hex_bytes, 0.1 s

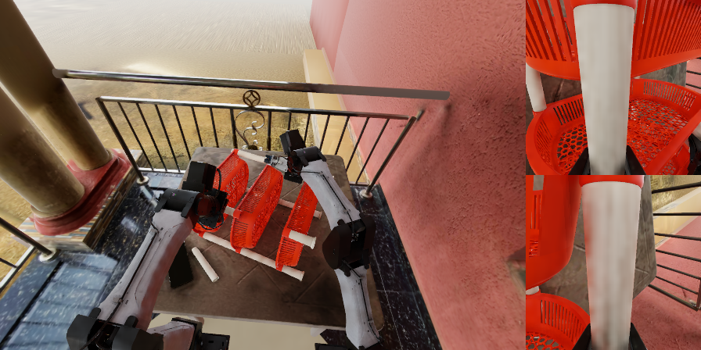R 139 601 610, 16 76 63, 29 -64 71, 24. L -118 574 410, 19 82 54, 32 -57 76, 25. Camera 814, 1 72 69, 100 -2 0

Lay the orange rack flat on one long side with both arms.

8067E681D7FF7EF7F1FFF80A7DF82B8007F17EDFFF
